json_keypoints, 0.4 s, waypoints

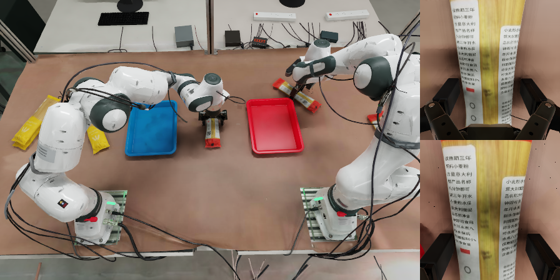R 620 -490 9, 1 0 -100, 71 -71 1, 82. L 438 -2 9, 0 1 -100, -1 -100 -1, 83. Camera -184 5 1073, 44 1 -90, -2 -100 -2
{"right": {"points": [618.4, -490.5, 129.0, 583.3, -454.3, 8.7, 655.8, -526.5, 9.4]}, "left": {"points": [437.6, -3.1, 128.9, 437.7, -53.7, 8.6, 438.6, 48.9, 9.2]}}

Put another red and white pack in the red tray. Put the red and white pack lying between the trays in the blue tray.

{"right": {"points": [616.0, -490.6, 130.5, 580.3, -454.7, 10.3, 652.8, -527.3, 10.8]}, "left": {"points": [436.9, -2.3, 128.8, 436.6, -52.4, 8.3, 437.5, 50.2, 9.3]}}
